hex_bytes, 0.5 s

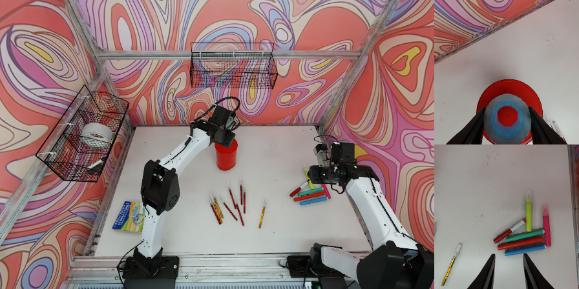R 394 696 415, -1 86 51, 100 0 3, 34. L 44 681 597, 31 78 54, 86 0 -50, 52. Camera 881, 0 77 63, 100 0 0

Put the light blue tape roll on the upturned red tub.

800800800800800800A516FA8228BD8007FB8007C2
